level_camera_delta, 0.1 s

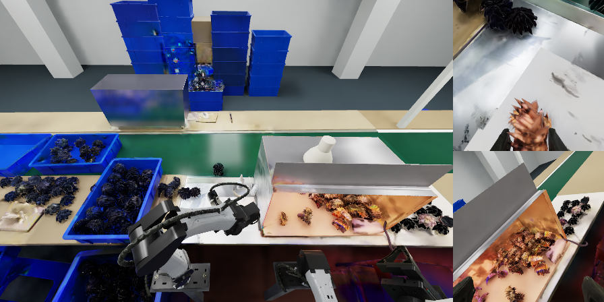R 412 436 82, 67 17 72, 60 45 -66, 93. L -38 716 335, -39 73 56, 84 2 55, 35. Camera 805, 1 71 71, 100 -1 0

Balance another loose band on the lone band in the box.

R500500500 L531484481508509504477
